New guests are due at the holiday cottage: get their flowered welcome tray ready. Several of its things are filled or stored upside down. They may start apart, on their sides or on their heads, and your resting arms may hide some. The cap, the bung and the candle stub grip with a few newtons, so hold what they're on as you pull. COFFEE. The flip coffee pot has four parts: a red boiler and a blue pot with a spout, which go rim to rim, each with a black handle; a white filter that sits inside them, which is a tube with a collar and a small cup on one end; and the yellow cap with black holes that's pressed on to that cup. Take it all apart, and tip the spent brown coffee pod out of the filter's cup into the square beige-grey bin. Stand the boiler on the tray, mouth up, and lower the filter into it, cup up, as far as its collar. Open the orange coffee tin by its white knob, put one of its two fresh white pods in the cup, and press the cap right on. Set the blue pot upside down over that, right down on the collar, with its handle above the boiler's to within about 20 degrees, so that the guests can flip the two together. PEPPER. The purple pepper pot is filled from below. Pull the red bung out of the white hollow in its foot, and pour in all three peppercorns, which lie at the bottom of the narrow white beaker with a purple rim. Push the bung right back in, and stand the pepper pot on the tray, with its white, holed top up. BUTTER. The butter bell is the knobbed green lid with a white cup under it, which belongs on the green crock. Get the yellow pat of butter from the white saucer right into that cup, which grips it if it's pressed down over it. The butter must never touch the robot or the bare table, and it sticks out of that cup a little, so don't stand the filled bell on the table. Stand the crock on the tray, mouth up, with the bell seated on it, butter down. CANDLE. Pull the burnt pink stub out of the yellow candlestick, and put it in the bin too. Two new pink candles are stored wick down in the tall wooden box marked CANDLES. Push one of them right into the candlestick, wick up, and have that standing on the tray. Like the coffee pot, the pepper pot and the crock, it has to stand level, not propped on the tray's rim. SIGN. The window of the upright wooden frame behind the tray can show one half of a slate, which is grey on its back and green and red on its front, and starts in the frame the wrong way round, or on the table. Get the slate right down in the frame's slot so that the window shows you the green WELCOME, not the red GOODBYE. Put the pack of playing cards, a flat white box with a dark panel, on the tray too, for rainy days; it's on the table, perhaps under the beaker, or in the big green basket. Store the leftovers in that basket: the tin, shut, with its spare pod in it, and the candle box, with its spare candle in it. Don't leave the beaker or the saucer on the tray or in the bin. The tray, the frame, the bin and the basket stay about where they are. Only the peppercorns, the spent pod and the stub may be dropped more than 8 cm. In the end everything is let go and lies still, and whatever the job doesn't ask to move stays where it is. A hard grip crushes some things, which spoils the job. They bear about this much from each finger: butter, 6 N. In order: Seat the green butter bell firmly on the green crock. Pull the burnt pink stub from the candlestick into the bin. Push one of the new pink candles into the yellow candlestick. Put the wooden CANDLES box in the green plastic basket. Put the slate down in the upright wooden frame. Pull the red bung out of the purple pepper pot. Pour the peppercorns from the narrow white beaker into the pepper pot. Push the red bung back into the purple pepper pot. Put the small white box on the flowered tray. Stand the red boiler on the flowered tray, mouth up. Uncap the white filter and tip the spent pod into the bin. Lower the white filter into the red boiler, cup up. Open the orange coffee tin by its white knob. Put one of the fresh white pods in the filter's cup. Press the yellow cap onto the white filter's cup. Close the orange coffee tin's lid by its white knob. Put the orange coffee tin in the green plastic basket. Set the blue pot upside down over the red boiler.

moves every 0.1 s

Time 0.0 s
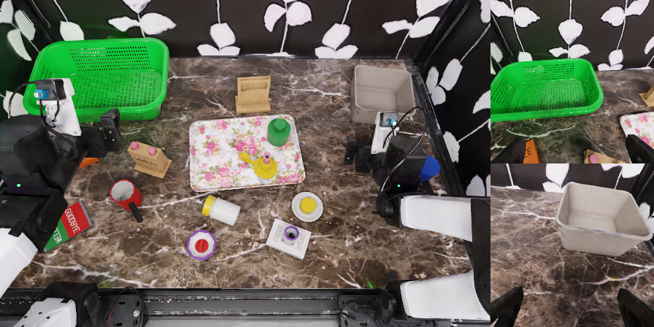C564 R581665350511546588599490492093 L426625341502532595600500498094

R496497501499500500461
R493493501497500500461
R485485503494500501479
R479474507492500501500
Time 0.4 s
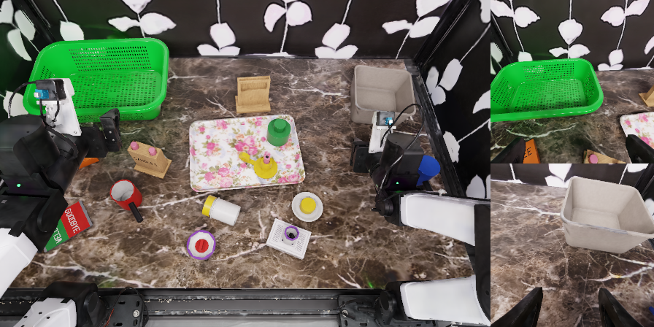C564 R578664350510550586599490495055 L426625341502532595600500498094

R472470509489500502500
R471476505484501502500
R468487500479501502500
R467493496476502501500
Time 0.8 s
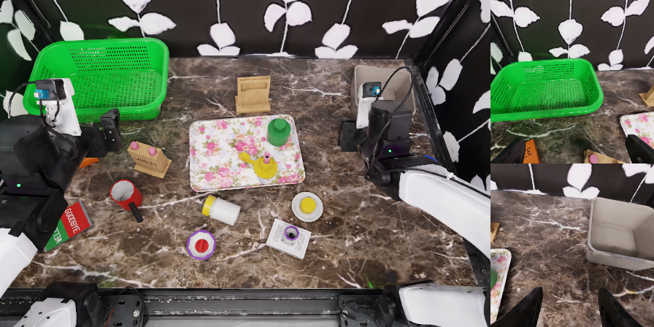C564 R567653356505557582600492500055 L426625341502532595600500498094

R466499495474502501500
R466506495473502500500
R467511494472502500500
R466511493472502499500
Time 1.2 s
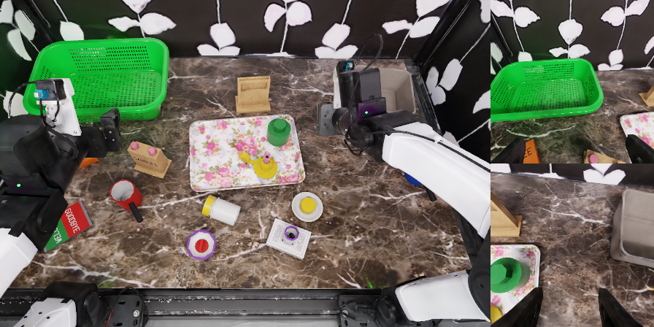C564 R553651359501574568600495504055 L426625341502532595600500498094

R466510493473502499500
R465510493473502500500
R465514492473502500500
R465516491474501500500
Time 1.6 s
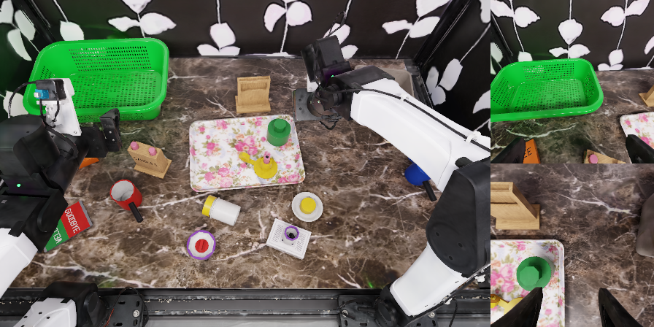C564 R540652363500586550600497505055 L426625341502532595600500498094

R477515487479501499500
R481516485481500499500
R484515487483501500500
R481514492485500500500
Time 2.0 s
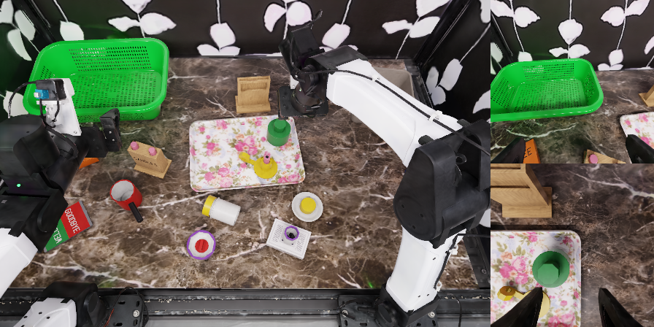C564 R532656362499593536600498506055 L426625341502532595600500498094

R484512492488500500500
R487511490489500500500
R490509491490500500500
R490508494491500500500
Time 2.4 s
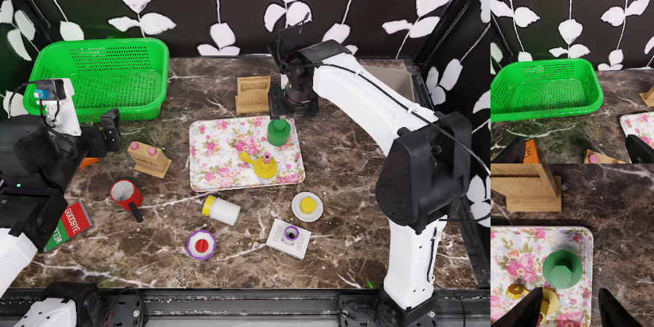C564 R528659362498596529600500507055 L426625341502532595600500498094

R491509494492500499500
R492509493492500499500
R492509492493500499500
R492508493493500499500
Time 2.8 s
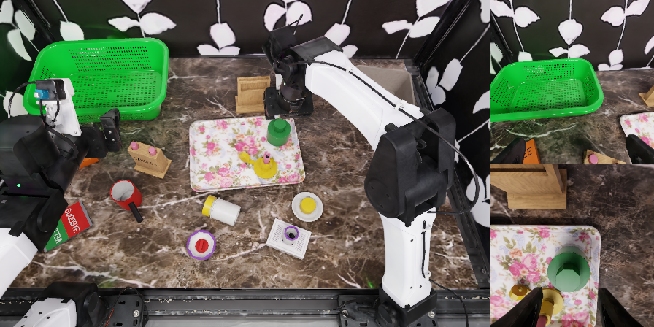C564 R526661363498597524600501507055 L426625341502532595600500498094

R493507493494500499500
R495505494495500499500
R497504493496501499500
R498502494496501499500
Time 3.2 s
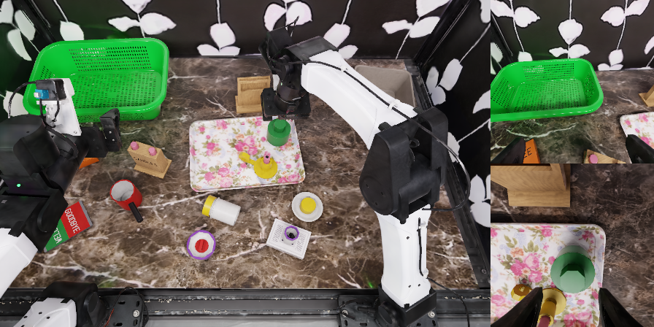C564 R525662362498597522600501507055 L426625341502532595600500498094

R498502495497501499500
R498502495497500499500
R499503494497500499500
R499502495
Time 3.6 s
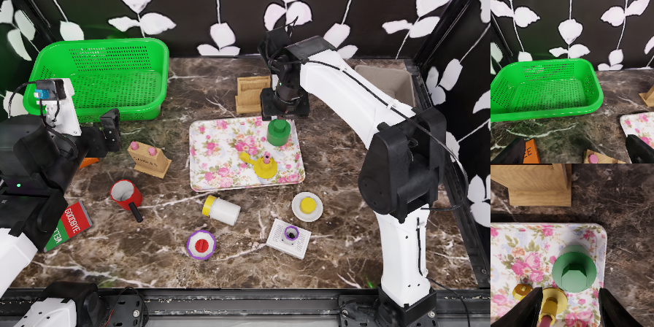C564 R524662362498598522600501507055 L426625341502532595600500498094

R500501497
hold
hold
hold
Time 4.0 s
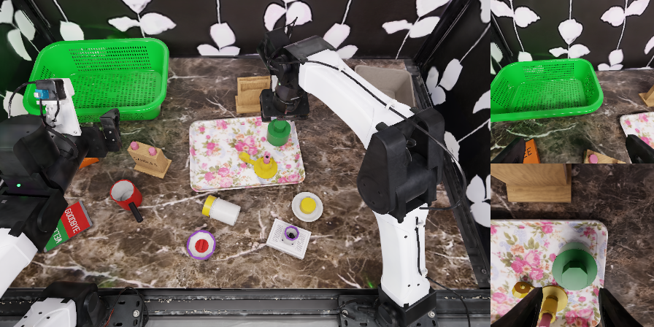C564 R524662361498598520600500507055 L426625341502532595600500498094

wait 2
R501507501
R502512502499499500500
R503514501
R503518502
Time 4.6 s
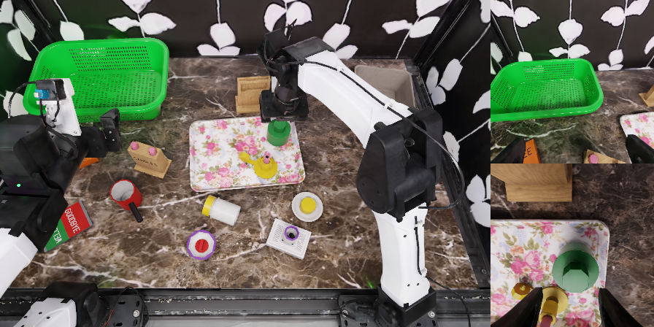C564 R524664361498598519600501507055 L426625341502532595600500498094

R503518502
R503517502
R503515502
R503514502
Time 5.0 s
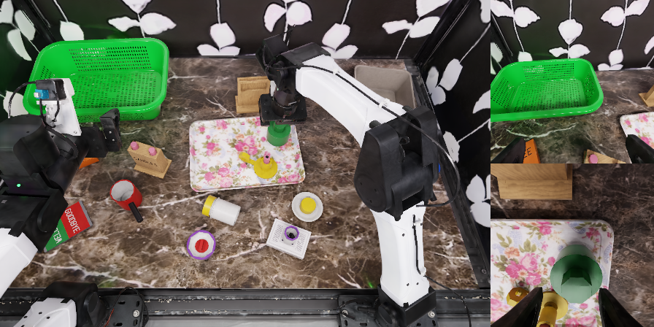C564 R524667361498598519600501507055 L426625341502532595600500498094

R503514503
R503514502
R503511502
R503509501
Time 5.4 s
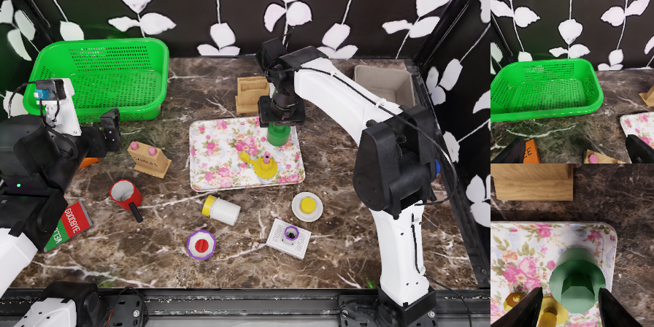C564 R523669362498598519600501507055 L426625341502532595600500498094

R503507501
R503506500
R504506500
R504506500
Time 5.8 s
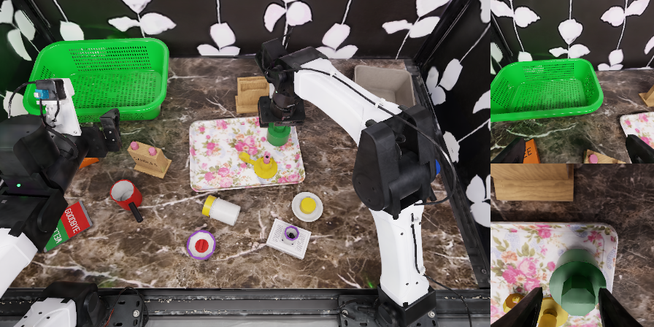C564 R523670362498598519600501508055 L426625341502532595600500498094

R503505500
R503503500
R502502501
R502501500
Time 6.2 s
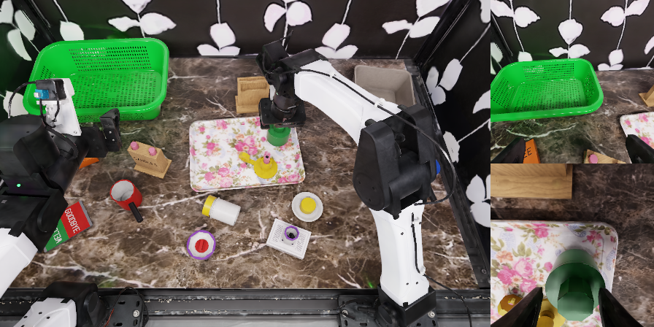C564 R524671362498598519600500508055 L426625341502532595600500498094

hold
hold
hold
R500499499500500500463
R500499500500500500463
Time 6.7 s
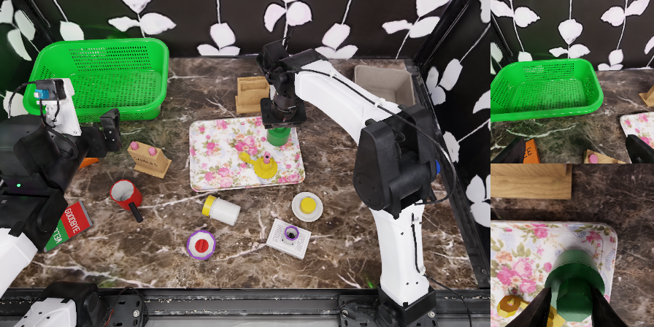C564 R524671362498598519600500508034 L426625341502532595600500498094

R500499500500500500480
R499499500500500500489
R499499500500500500489
R499499500500500500489
R499496500
R500493500
R499486500
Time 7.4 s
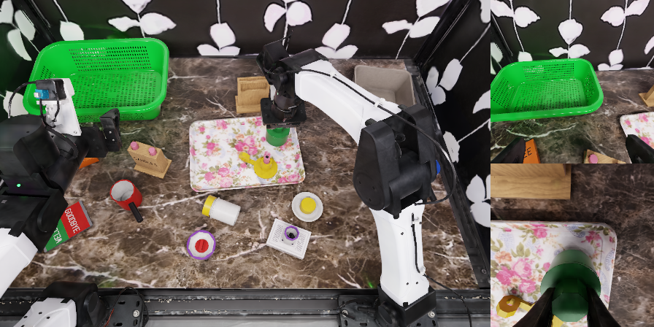C564 R524671362498598518600500508030 L426625341502532595600500498094

R499479501
R499469502
R499464501
R500462499
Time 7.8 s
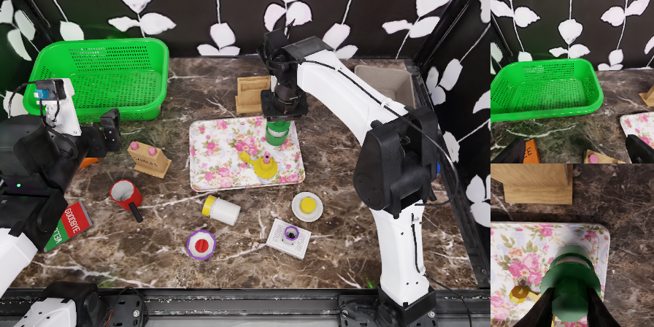C564 R524663363498598519600501508030 L426625341502532595600500498094

R501463497
R502477496
R502489495
R503499494497500498490
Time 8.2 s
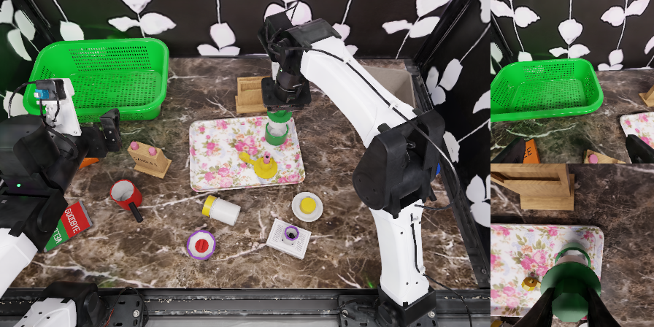C564 R524655363497598520600501508030 L426625341502532595600500498094

R502500496
R500498499
R499496500
R499496501
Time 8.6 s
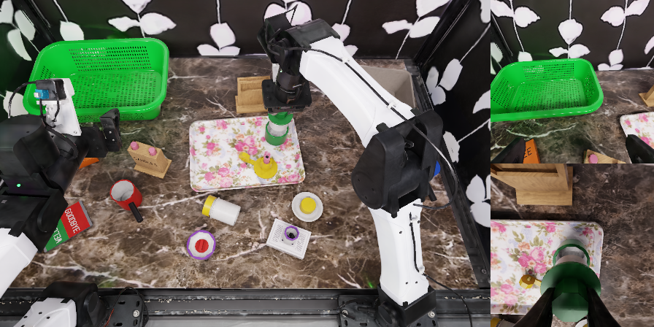C564 R524656362498598518600500508030 L426625341502532595600500498094

R500497501
R500498501
R500498501
hold
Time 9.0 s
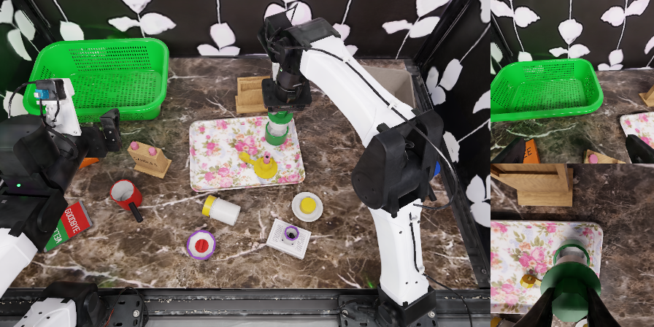C564 R524655362498598519600500508030 L426625341502532595600500498094

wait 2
R501497491500497500490
R502495482500494500490
R505493469500491499490
R506482464502488501490
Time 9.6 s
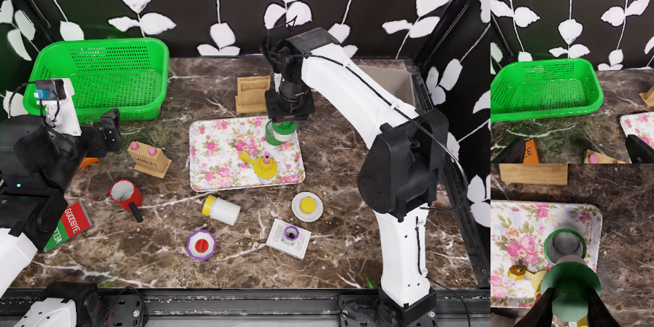C564 R527659355501599513599498512030 L426625341502532595600500498094

R504476463505486503490
R503478464506485504490
R505486463505485504490
R505492463504486503490
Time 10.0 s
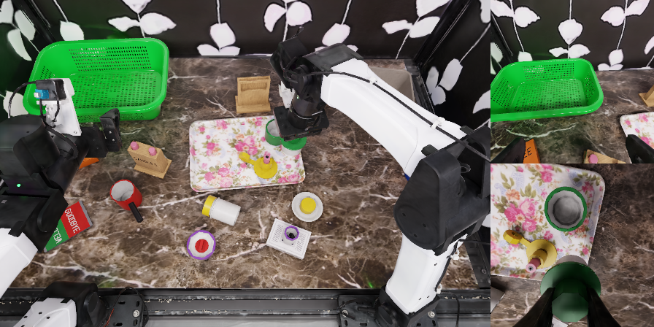C564 R531655342499599514597498524030 L426625341502532595600500498094

R505496463503486503490
R505497464504486503490
R506498464504486504490
R507500463503487504490
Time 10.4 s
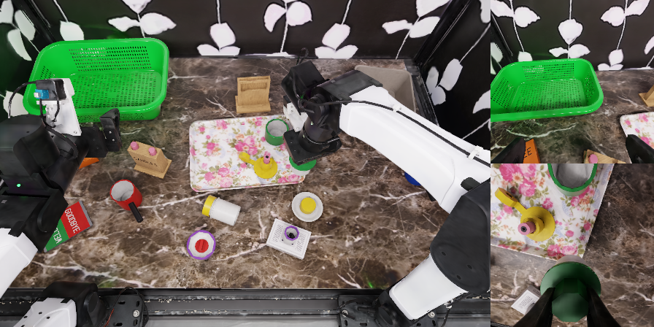C564 R535656330498599514594497535030 L426625341502532595600500498094

R507502464503487504490
R507504464503487504490
R506506466503488503490
R505506471503489503490
